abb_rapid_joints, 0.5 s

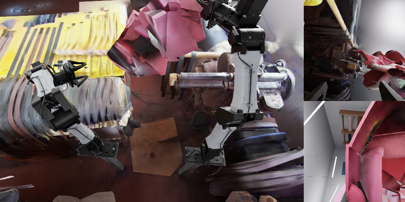R joints 7 99 140 -41 -34 85, 413 -144 576, 75 66 -2, 3 -6 -100, 8. L joints 42 90 75 -67 75 -9, 326 362 260, 67 -70 -25, 18 -18 97, 82. Camera -194 -11 890, 50 3 -86, 7 -100 1
T_ROB_R: MoveAbsJ [7.2,99.4,139.6,-41.5,-34.3,85.5], vmax, fine, tool0;
T_ROB_R: g_MoveTo 8.3;
T_ROB_L: MoveAbsJ [42.0,90.3,75.4,-67.1,75.1,-9.0], vmax, fine, tool0;
T_ROB_L: g_MoveTo 81.8;

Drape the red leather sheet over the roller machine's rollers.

T_ROB_R: MoveAbsJ [8.3,99.9,138.8,-37.4,-45.5,89.4], vmax, fine, tool0;
T_ROB_R: g_MoveTo 0.0;
T_ROB_L: MoveAbsJ [42.0,90.1,75.3,-67.1,76.0,-9.3], vmax, fine, tool0;
T_ROB_L: g_MoveTo 82.9;
